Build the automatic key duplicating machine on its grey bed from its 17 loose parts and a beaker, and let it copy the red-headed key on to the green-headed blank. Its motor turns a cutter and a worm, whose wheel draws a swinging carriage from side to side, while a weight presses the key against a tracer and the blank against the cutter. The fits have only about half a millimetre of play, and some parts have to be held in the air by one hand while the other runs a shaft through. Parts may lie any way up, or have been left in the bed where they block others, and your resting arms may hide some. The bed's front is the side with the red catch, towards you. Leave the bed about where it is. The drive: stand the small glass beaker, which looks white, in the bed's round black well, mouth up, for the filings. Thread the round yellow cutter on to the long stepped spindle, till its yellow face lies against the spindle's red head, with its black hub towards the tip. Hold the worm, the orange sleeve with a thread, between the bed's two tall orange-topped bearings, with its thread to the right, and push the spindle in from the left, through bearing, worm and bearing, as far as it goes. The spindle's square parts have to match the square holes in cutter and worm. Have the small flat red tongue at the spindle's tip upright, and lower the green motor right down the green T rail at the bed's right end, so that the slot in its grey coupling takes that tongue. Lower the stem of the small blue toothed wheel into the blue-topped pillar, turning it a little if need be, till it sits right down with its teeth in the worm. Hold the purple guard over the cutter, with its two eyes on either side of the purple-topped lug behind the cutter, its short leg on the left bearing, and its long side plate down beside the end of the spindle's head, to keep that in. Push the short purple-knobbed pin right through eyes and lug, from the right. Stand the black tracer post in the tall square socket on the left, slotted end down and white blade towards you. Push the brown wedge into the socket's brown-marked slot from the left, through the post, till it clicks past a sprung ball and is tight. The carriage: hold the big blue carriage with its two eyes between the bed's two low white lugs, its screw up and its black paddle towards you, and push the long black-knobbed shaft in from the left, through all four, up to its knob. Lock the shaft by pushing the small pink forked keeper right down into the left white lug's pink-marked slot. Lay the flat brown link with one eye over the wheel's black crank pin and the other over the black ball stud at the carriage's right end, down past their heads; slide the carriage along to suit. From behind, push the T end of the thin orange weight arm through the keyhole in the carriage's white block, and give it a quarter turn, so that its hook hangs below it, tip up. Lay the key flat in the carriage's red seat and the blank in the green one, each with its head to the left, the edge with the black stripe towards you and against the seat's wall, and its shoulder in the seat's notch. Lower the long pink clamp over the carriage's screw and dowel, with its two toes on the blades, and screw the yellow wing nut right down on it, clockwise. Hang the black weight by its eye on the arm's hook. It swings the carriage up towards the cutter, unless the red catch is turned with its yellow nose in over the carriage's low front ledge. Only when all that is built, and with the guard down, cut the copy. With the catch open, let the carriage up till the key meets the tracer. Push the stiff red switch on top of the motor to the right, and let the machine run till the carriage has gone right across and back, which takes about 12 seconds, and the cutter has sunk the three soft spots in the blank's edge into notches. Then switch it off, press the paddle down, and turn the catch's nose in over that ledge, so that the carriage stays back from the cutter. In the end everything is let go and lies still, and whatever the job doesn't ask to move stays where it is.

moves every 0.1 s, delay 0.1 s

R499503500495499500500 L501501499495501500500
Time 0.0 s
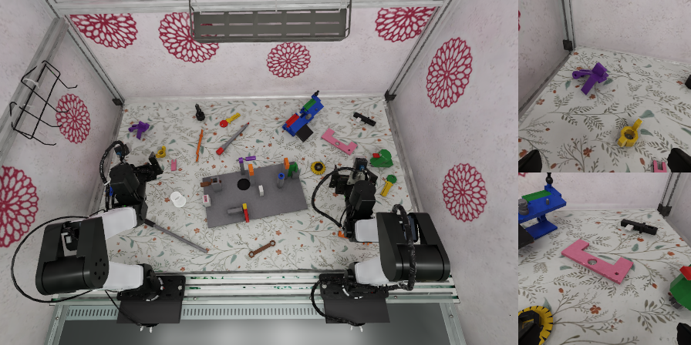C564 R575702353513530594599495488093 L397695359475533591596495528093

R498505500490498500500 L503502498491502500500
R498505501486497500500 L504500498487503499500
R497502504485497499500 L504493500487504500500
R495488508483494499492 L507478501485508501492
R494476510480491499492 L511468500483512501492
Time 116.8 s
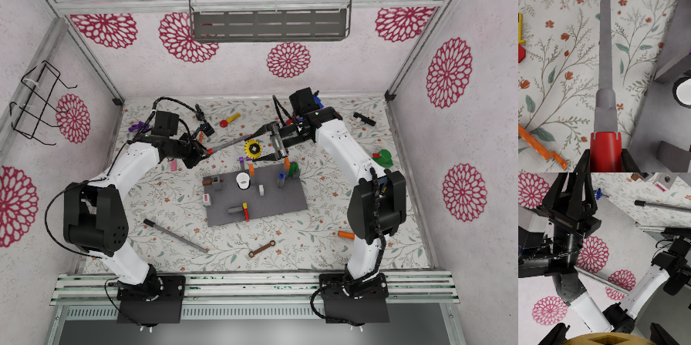C564 R491664346408534481534550420056 L453697362551579534553502415021

L497460447499522493490
L498459447500522491490
L499462450500520490490
L499467453501518490490
L500471455501517490490
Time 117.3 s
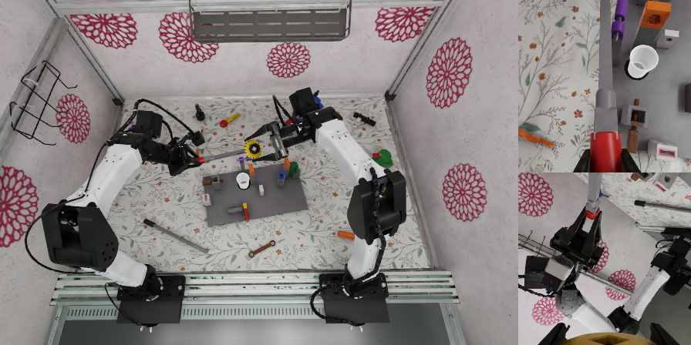C564 R491664346408534481534550420056 L450686349559577523533502406021

L501482460500513490490
L502493464499510490490
R502499501505499500490 L504498470497507491490
R503498502509498500490 L504498476496505492490
R504497503516497501490 L505493483497504493490
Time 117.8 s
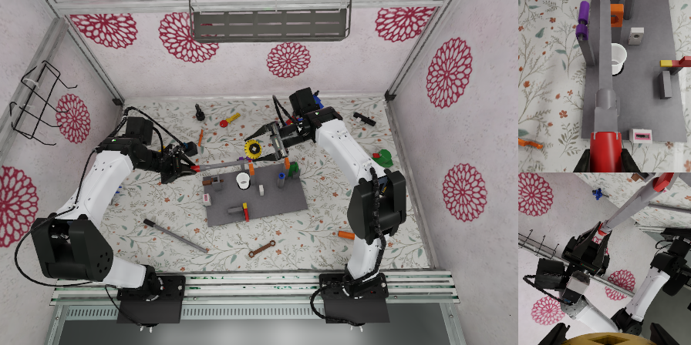C564 R491664346408534481535551421056 L448684341564575518522504403021

R504496503522496501490 L505492484497503493490
R505496504527495501490 L505492484497502493490
R507496505530495501490 L505492484496502493490
R508495505532495500490 L504493485497502494490
R510493506533495500490 L504494490498502495490
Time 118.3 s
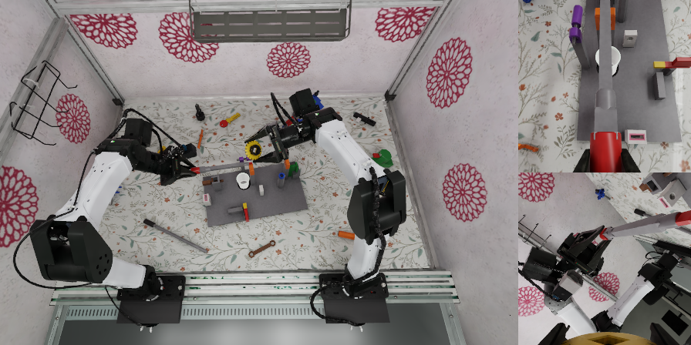C564 R492665346408535482538567436056 L449683339566573516521503402021

R510491505534495500490 L503497494498501497490
R510489505535495500490 L502499497
R510489504535495500490
R510489505536495500490
R510491506536495500490
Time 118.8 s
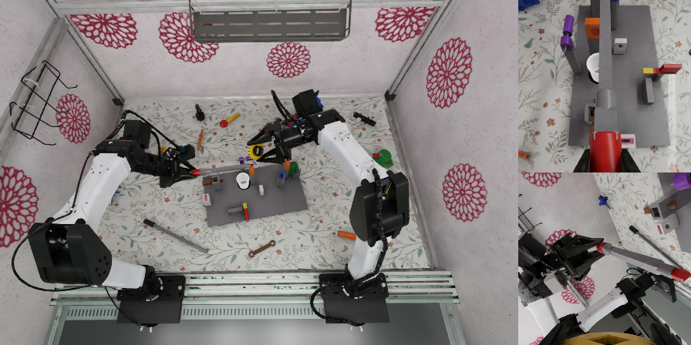C564 R494666347409538485540584464056 L450682336569571514519500402021

R510491506536495499490
R509492507536495499490
R509491507536495498490
R510491507536495498490
R510491507536495498490
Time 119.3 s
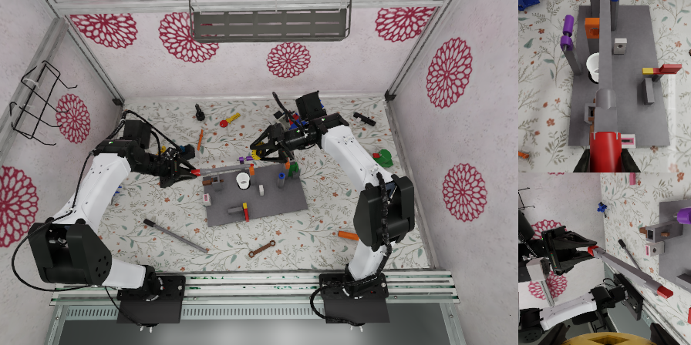C564 R496668347409541490541591497056 L450682336569571514519500402021

R510491507536495498490
R510491508535494498490
R510491508536494497490
R510492508536494497490
R510493507535494496490
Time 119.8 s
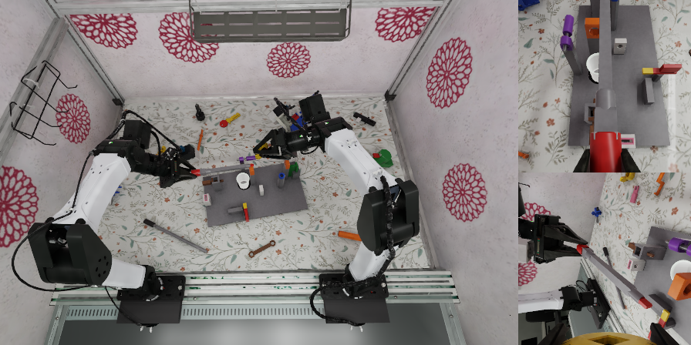C564 R498669348410543495540586531056 L450682336569571514519500402021

R510492508535494496490
R510491509536494496490
R510492508535494496490
R510492508535494496490
R510492508535494496490
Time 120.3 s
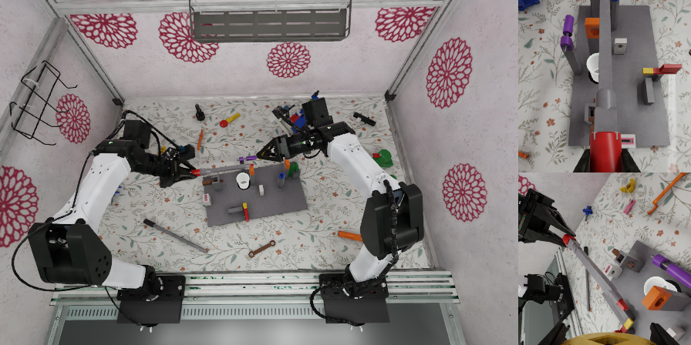C564 R500671348411546500536570561056 L450682336569571514519500402021

R510492509535495495490
R510492509535495495490
R510491509535494494490
R510492510535494494490
R510492510535494494490
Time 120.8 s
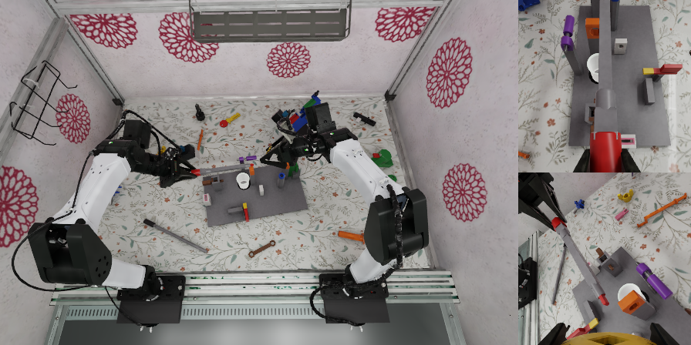C564 R502673348412548506530545584056 L450682336569571514519501402021

R510493509534494494490
R510493509534494493490
R510492509534494493490
R510493509534495493490
R510493509534495493490
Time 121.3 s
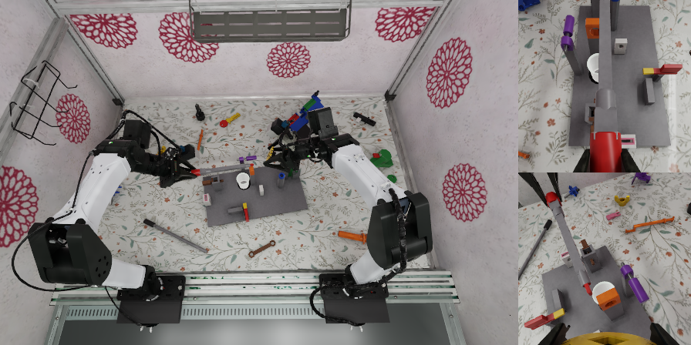C564 R504676349414549512521514597056 L450682336569571514519501402021

R509493510534495492490
R509492511534495492490
R508492511534494492490
R507493509533494491490
R506493509533494491490
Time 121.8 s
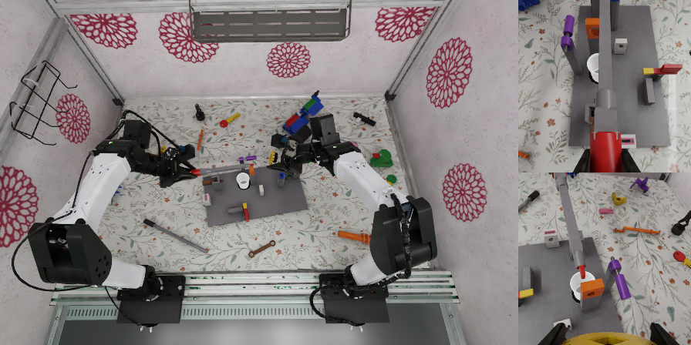C564 R505679349416551518510481598056 L450682336569571514519501402021

R506493509533494491490
R505493509533495491490
R504493509533495491490
R501493510533496490490
R498493510533496490490
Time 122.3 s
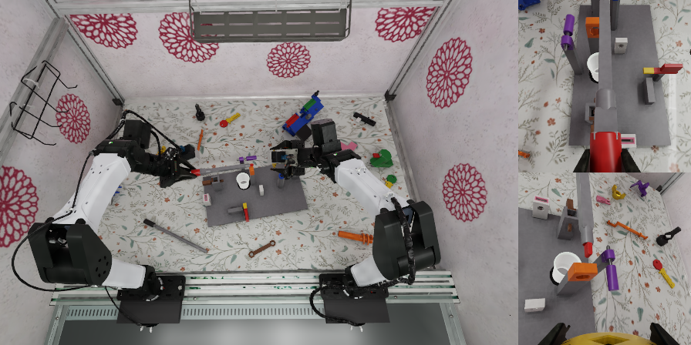C564 R507682349418552525496452587056 L450682336569571514520501402021

R489493507528498492490
R485493505522500494490
R482491505517502496490
R489487508514504498490
R492486508511504500490
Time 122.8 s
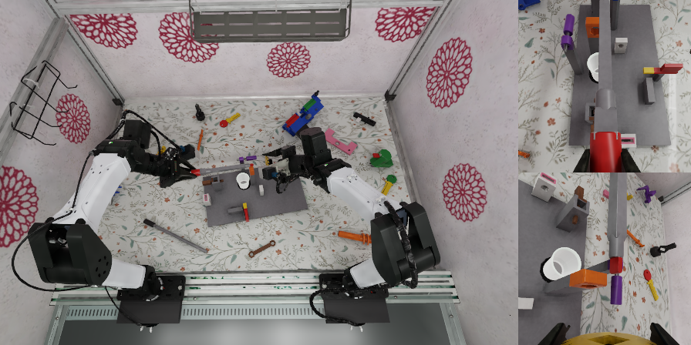C564 R501686347420553529485435575056 L450682336569571514520501402021

R494486507508504500490
R492486505507504501490
R491486504506503501490
R492487504505504501490
R493487505504504501490
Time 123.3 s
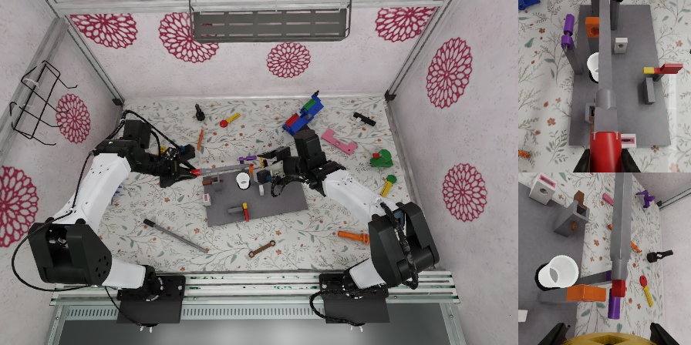C564 R498686346420552530483432571056 L450682336569571514520501402021

R493488505504504501490
R495488506504505501490
R497487508504505502490
R499487509504505502490
R500487509503505502490
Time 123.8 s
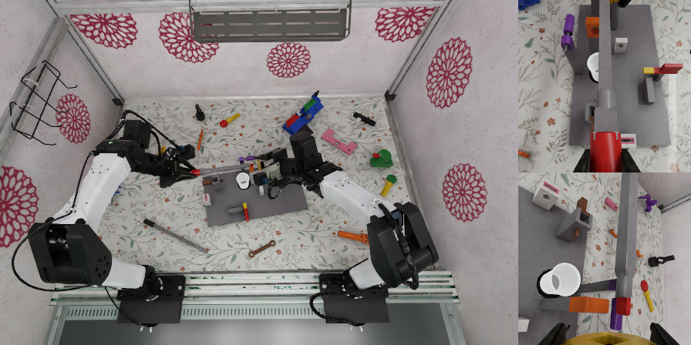C564 R496686345420552529481432571056 L450682336569571514520501402021

R500488509503505502490
R500488509503505502490
R500488508503505501490
R500489506503503501490
R500490503503502501490
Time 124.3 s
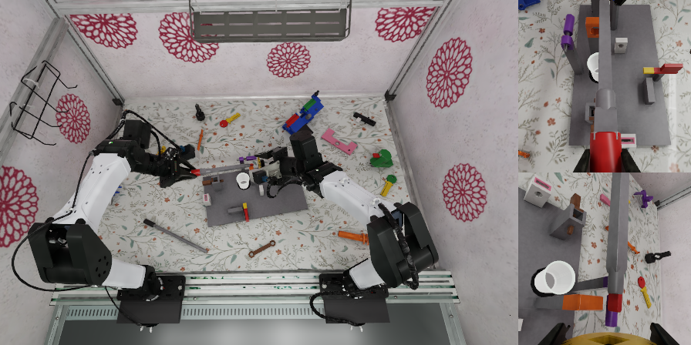C564 R496685346421552532484432571056 L450682336569571514520501402021

R499490502503501501490
R499492501
R499496500
hold
hold
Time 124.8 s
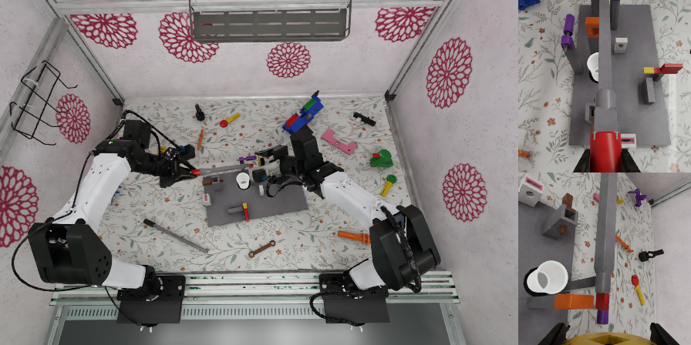C564 R496683347421550535486430570056 L450682336569571514520501402021

hold
R495496502502501503490
R490493504505502507490
R490497502504502506490
R494505498501501504490
R498513496
R499517494497501500490
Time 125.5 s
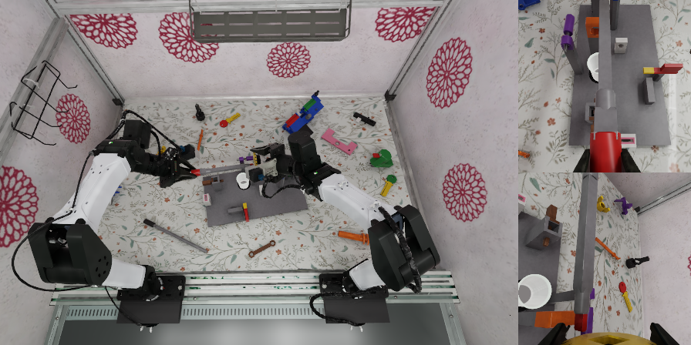C564 R493680348418543538491425566056 L450682336569571514520501402021

R500518494497501500490
R501517495497501499490
R501515496497500499490
R501513497497500499490
R501513496497500499490
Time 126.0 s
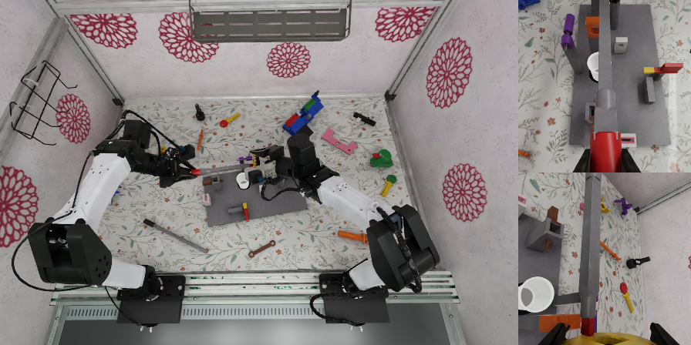C564 R492681347418543539492425566056 L450682336569571514520501402021

R501513496497500499490
R501513497497500499490
R501510498
R501507500
R501506500
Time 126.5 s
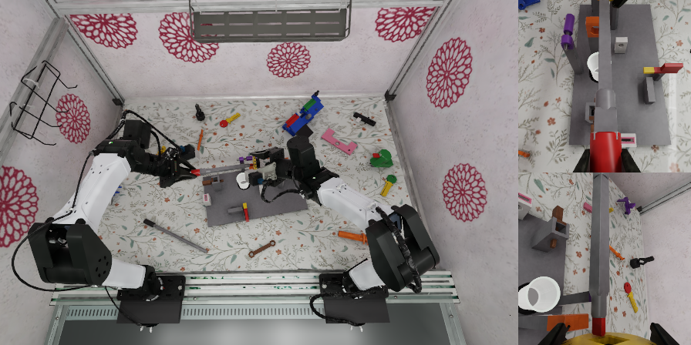C564 R492683346418543538492426567056 L450682336569571514520501402021

R501506500
R501504500
hold
hold
hold
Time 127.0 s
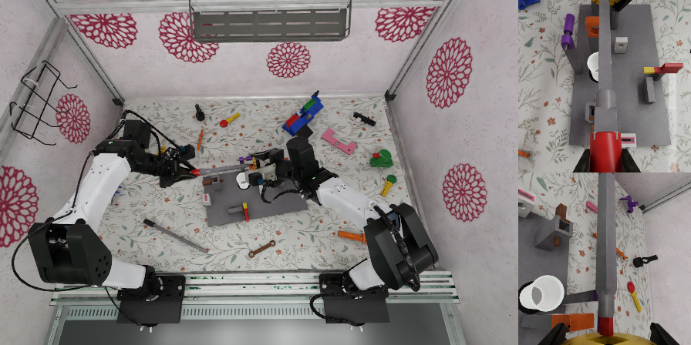C564 R492684346419544538491427568056 L450682336569571514520501402021

R499500500
R498500500
R497500500
R496500500
R495499499
R495499500
R495498500
R494498500
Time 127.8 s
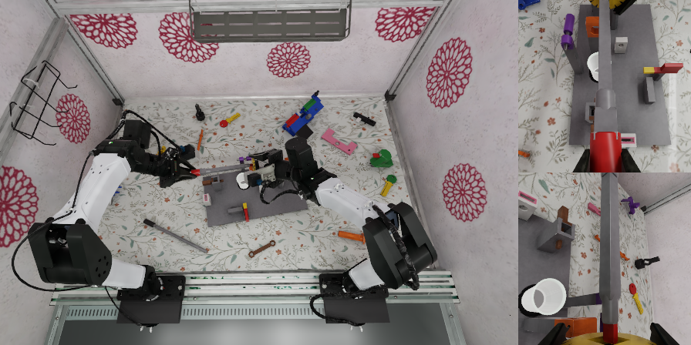C564 R491685345418545537491428568056 L450682336569571514520501402021

R495497500
R496497501
R498497502
R498497503
R498497502
R498497502
R498496502
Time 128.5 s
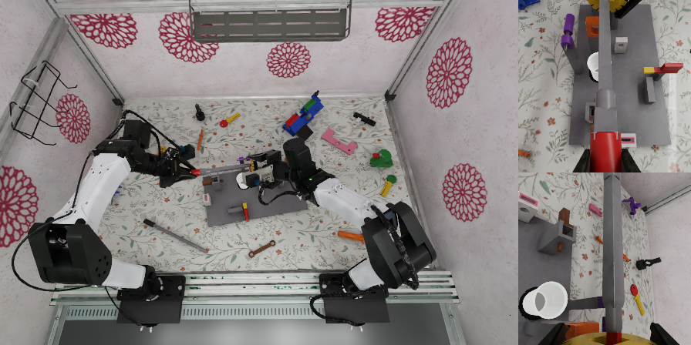C564 R490685345419545537491428569056 L450682336569571514520501402021

R499496502
R499496502
R499496502
R499496502
R499496502
R499497501
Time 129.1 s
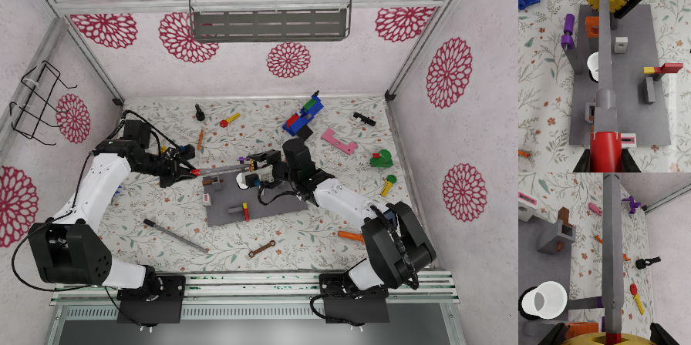C564 R490685345419545537491427568056 L450682336569571514520501402021

R499498501
hold
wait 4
R490499499500501500490
R481498499500502500490
R473498497
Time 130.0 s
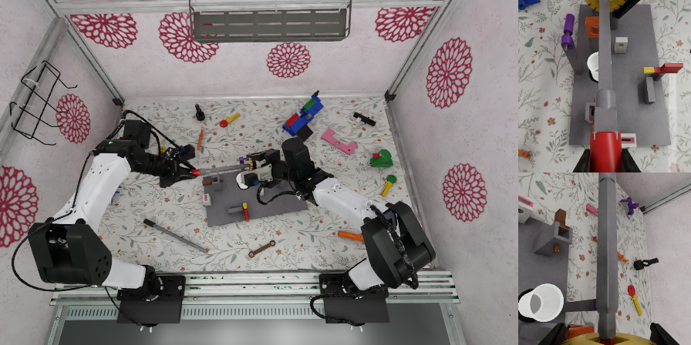C564 R488684345419545537491427568056 L450682336569571514520501402021

R471497498
R472498498
R472497498
R473498498
R474498499499503501490
